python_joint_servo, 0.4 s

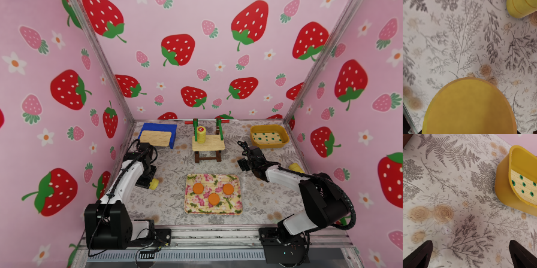R joints 23 89 42 -1 22 -10, 376 -214 81, 72 -10 -68, 24 -89 38, 94. L joints 0 77 57 -66 -10 -78, 227 334 117, 8 17 -98, 98 -22 4, 56. Camera -116 63 893, 64 0 -77, -1 -100 0
right.servo_j([0.406, 1.557, 0.735, -0.010, 0.378, -0.170])
right.gripper.move(0.094)
left.servo_j([-0.001, 1.337, 0.998, -1.155, -0.179, -1.357])
left.gripper.move(0.056)

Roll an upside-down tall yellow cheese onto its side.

right.servo_j([0.341, 1.608, 0.841, -0.183, 0.392, -0.214])
right.gripper.move(0.095)
left.servo_j([0.038, 1.394, 1.061, -1.153, -0.058, -1.380])
left.gripper.move(0.042)
